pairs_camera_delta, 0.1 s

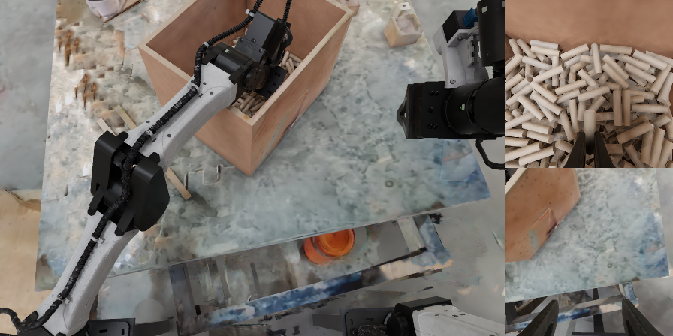R 241 -75 499, -5 -9 99, 100 -1 5, 60. L 29 -206 798, 23 -21 95, 87 48 -10, 8. Camera 741, 2 -37 -93

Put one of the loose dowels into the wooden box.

R: position x=-1 y=-2 z=-1 rotation rx=+0.6 ry=-0.3 rz=-0.5 grip=+1 | L: position x=+10 y=+5 z=-2 rotation rx=-1.5 ry=+0.9 rz=+1.2 grip=-8
